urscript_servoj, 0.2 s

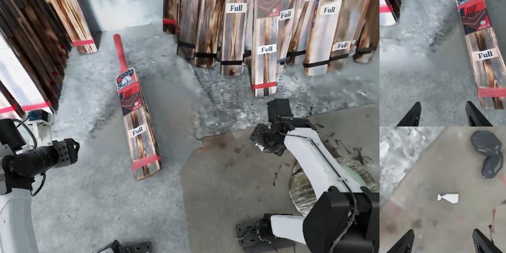R joints -10 86 60 -51 6 33, 295 -320 95, 21 -14 -97, -69 -72 -5, 75. L joints 20 76 81 -62 11 16, 319 333 257, 57 0 -82, 1 -100 0, 58. Camera 65 10 783, 45 -7 -89, -16 -99 0
servoj([-0.1750, 1.4990, 1.0430, -0.8854, 0.0985, 0.5732]) # right
rq_move(53) # right
servoj([0.3519, 1.3267, 1.4111, -1.0756, 0.1991, 0.2803]) # left
rq_move(98) # left

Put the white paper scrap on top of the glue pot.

servoj([-0.1411, 1.4979, 1.0540, -0.9217, 0.1566, 0.6663]) # right
rq_move(51) # right
rq_move(99) # left
